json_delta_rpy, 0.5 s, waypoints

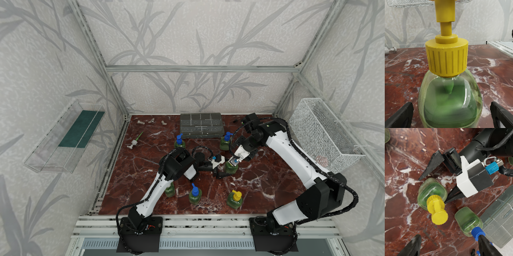R 281 -154 207, 14 29 -95, 63 71 31, 60. L 284 -140 49, -4 -100 -2, -100 4 -1, 83. Camera -115 56 886, 64 1 -77, 1 -100 -1

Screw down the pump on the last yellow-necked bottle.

{"right": {"position": {"x": 4.3, "y": -1.9, "z": -37.2}, "rotation": {"roll": -7.1, "pitch": 5.2, "yaw": 2.1}}, "left": {"position": {"x": -0.1, "y": 0.0, "z": 0.2}, "rotation": {"roll": 0.0, "pitch": 0.0, "yaw": -0.1}, "grip": 0.88}}
